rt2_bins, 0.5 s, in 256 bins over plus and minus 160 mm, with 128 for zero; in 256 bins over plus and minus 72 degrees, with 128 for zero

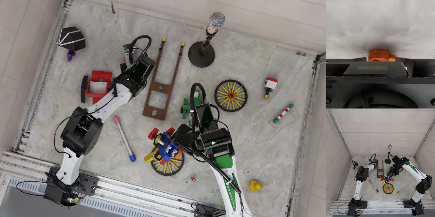R 254 -53 229, -18 50 -84, 29 85 44, 32. L 543 196 24, 61 34 -71, -50 87 -1, 50. Camera 236 -15 1139, 13 3 -99, 24 -97 0

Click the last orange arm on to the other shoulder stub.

0 128 128 128 128 128 128 201 129 128 127 128 128 128 112
